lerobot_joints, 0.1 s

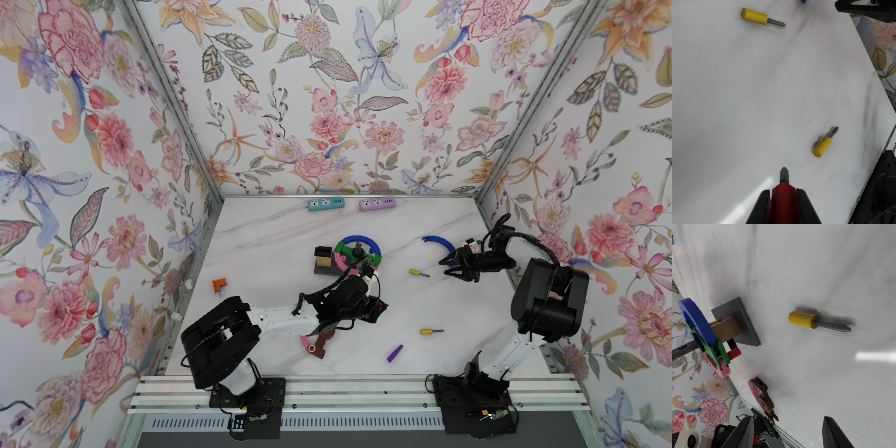R joints -20 104 70 -60 -49 11, 334 -291 104, 23 72 -65, -44 -52 -73, 39. L joints -57 90 44 10 10 -42, 205 -69 102, 29 -76 -58, -47 -64 61, 13. Camera -128 70 892, 63 -1 -77, -1 -100 0
{"right_j1.pos": -20.2, "right_j2.pos": 103.6, "right_j3.pos": 70.3, "right_j4.pos": -60.0, "right_j5.pos": -49.5, "right_j6.pos": 10.8, "right_grip.pos": 41, "left_j1.pos": -57.3, "left_j2.pos": 90.2, "left_j3.pos": 43.7, "left_j4.pos": 9.9, "left_j5.pos": 10.3, "left_j6.pos": -41.9, "left_grip.pos": 14}

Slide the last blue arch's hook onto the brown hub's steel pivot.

{"right_j1.pos": -19.1, "right_j2.pos": 107.5, "right_j3.pos": 75.6, "right_j4.pos": -61.8, "right_j5.pos": -44.0, "right_j6.pos": 2.7, "right_grip.pos": 42, "left_j1.pos": -57.5, "left_j2.pos": 83.9, "left_j3.pos": 45.1, "left_j4.pos": -8.3, "left_j5.pos": 6.9, "left_j6.pos": -46.2, "left_grip.pos": 0}
